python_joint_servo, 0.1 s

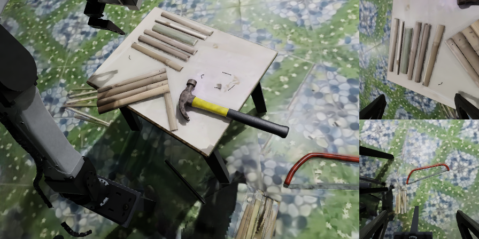R joints -13 78 98 -84 -6 -10, 278 -354 299, 46 0 -89, -1 -100 -1, 93. L joints 16 114 110 -71 21 109, 434 375 177, 33 -27 -90, -93 4 -35, 93. Camera 56 0 547, 33 30 -89, 36 -91 -17
right.servo_j([-0.222, 1.359, 1.715, -1.461, -0.106, -0.183])
right.gripper.move(0.093)
left.servo_j([0.286, 1.985, 1.923, -1.247, 0.365, 1.894])
left.gripper.move(0.093)

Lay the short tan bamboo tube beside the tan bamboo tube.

left.servo_j([0.285, 1.994, 1.932, -1.253, 0.361, 1.891])
